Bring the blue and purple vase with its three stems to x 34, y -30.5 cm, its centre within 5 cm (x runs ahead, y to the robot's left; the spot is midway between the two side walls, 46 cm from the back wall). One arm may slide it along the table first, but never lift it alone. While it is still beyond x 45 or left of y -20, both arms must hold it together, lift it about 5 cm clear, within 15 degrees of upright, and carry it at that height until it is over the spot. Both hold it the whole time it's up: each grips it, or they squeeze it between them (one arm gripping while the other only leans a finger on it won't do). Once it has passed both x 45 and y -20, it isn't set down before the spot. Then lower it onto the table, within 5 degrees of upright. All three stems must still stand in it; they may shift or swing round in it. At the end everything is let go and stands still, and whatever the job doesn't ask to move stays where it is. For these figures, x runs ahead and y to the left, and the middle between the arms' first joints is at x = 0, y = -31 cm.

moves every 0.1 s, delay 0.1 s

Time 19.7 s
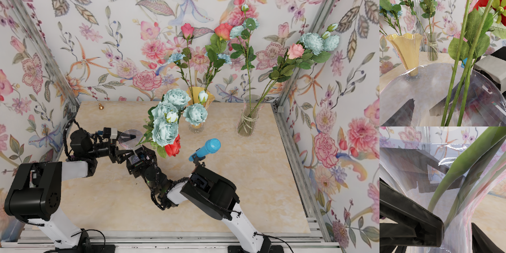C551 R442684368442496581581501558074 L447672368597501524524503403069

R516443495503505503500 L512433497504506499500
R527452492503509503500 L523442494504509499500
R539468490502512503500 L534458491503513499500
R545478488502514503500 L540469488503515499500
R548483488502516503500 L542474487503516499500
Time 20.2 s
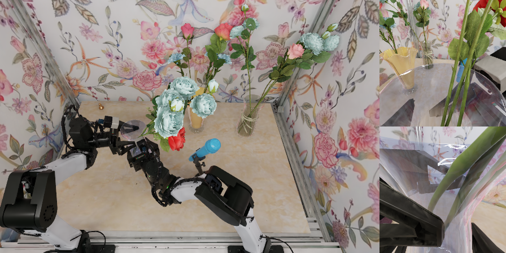C551 R451671368450495586586502550074 L456659367599501515515503401069

R549485488502517503500 L544476487504517499500
R550485488502517503500 L544477487504518499500
R550484487503518503500 L544476486504518498500
R550485487503518503500 L544477486505518498500
R549485486503517503500 L544478486505518498500
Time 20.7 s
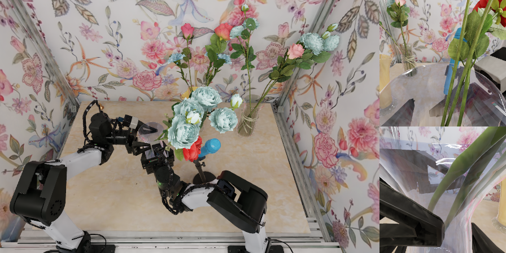C551 R469672364470496595595502530074 L474660363600501492492501400069

R539494489504514503500 L534487489505514498500
R529502491504510503500 L523496492505510498500
R517509493504506503500 L511503495505506498500
R510512494504503503500 L506507496505504498500
R507513494504502502500 L503508497505502498500
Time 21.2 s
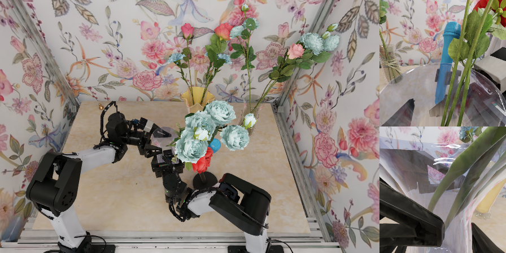C551 R476677363479496598598502521074 L481665361599501483483502401069

R507513494504501502500 L502508497504502498500
R507510495503501500500 L503505497503502498500
R506508495502501499500 L503504498502502498500
R506501494 L503497498502502498500
R505500494502501498500 L503497498501502499500
